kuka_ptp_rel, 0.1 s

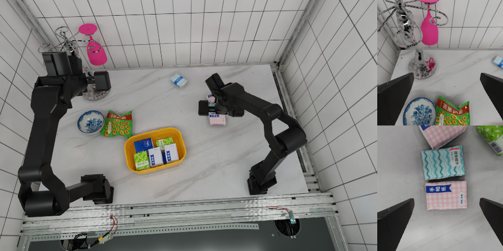R joints 25 94 62 -43 8 29, 316 -181 78, 28 -2 -96, -9 -100 0, 86. L joints 0 69 74 -43 -1 0, 351 306 306, 79 1 -62, 1 -100 -1, 86. Camera -169 -16 893, 47 -3 -88, -6 -100 0

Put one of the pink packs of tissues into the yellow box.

R: PTP_REL {A1 0.25, A2 -0.15, A3 0.04, A4 -0.25, A5 0.00, A6 0.15}
